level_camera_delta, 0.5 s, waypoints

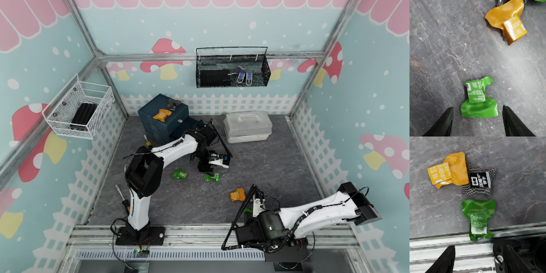R 205 771 185, 5 90 43, 100 -1 -9, 57. L 43 772 413, 41 90 -14, -30 -1 -95, 57. Camera 859, 0 78 63, 100 0 0

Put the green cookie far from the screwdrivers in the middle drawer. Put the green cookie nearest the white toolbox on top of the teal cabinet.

R499532512497497501495 L505533500500494502501
